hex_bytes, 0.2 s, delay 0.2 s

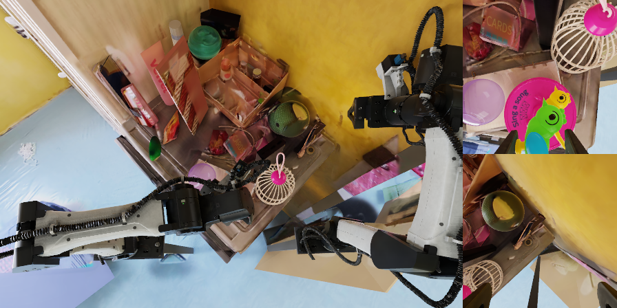R 336 535 318, -4 87 49, 100 1 7, 94. L -4 669 148, 29 86 42, 81 1 -59, 40. Camera 849, 0 93 36, 100 0 0

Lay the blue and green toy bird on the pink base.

8008008008008008000007F183B81F7FA8057FCA35
